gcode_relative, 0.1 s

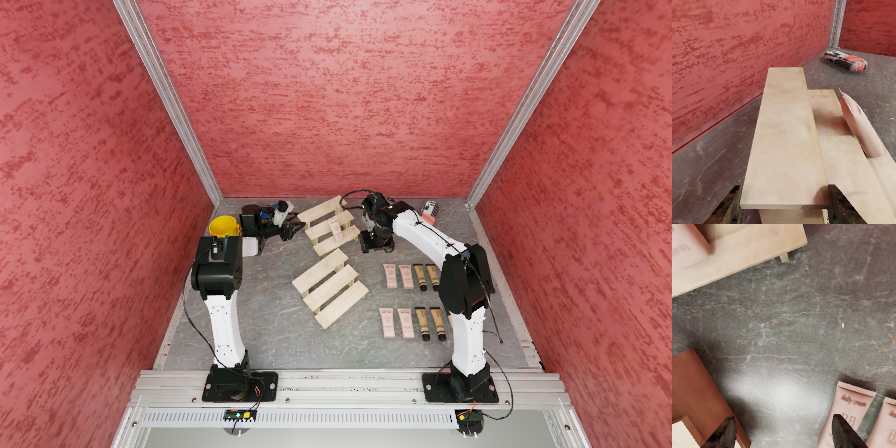R 404 -79 114, 20 14 -97, 27 -96 -8, 58. L 525 180 118, 54 -81 -20, -83 -55 -1, 51. Camera -120 50 894, 63 -1 -78, 0 -100 1

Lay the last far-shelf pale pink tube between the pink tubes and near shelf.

T1 G91 G1 X7.3 Y11.1 Z1.3 A0.8 B-3.3 C1.6 S59.5
T2 G91 G1 X0.0 Y0.0 Z0.0 A0.0 B0.0 C0.0 S43.3
